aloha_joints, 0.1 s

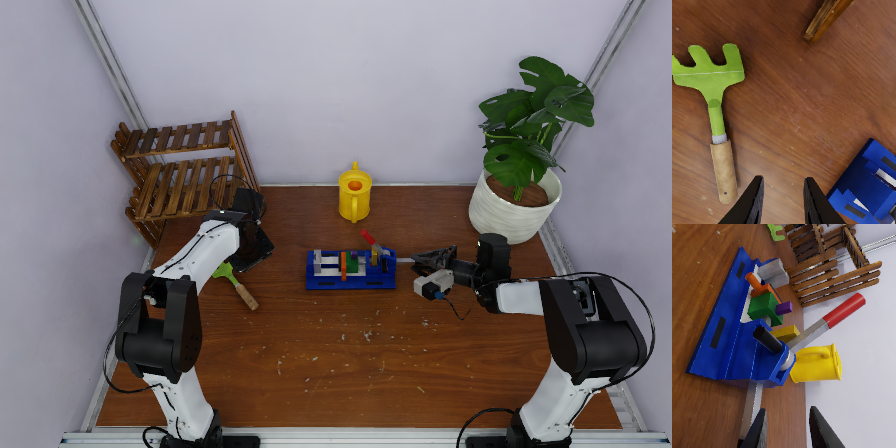R joints 3 103 42 31 -53 -95, 392 -140 106, 45 84 -30, 44 9 90, 30. L joints -9 104 80 -46 -5 -45, 409 255 99, 33 3 -94, 57 -80 17, 30. Camera -108 43 882, 63 1 -78, 0 -100 -1
[-0.149, 1.815, 1.395, -0.812, -0.080, -0.789, 0.33, 0.060, 1.798, 0.736, 0.549, -0.932, -1.653, 0.33]

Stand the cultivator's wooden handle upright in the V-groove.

[-0.039, 1.948, 1.524, -1.005, -0.001, -0.707, 0.33, 0.047, 1.734, 0.712, 0.388, -0.973, -1.520, 0.34]
